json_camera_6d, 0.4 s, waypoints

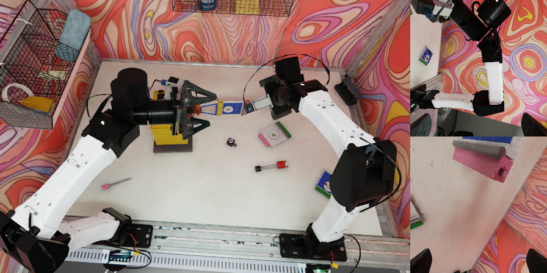R 225 -135 863, -9 -11 99, -38 -92 -13, 91. L 8 -61 593, 97 -5 23, 15 -63 -77, 91. Camera 853, 0 -48 -88
{"right": {"position": [0.225, -0.135, 0.863], "rotation": [-0.921, 0.387, -0.039, -0.379, -0.916, -0.131], "gripper": 0.091}, "left": {"position": [0.008, -0.061, 0.593], "rotation": [-0.183, -0.779, 0.600, 0.152, -0.626, -0.765], "gripper": 0.091}}

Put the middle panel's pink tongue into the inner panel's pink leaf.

{"right": {"position": [0.255, -0.071, 0.898], "rotation": [-0.879, 0.452, -0.148, -0.476, -0.843, 0.250], "gripper": 0.091}, "left": {"position": [0.008, -0.061, 0.593], "rotation": [-0.183, -0.778, 0.601, 0.152, -0.626, -0.765], "gripper": 0.091}}
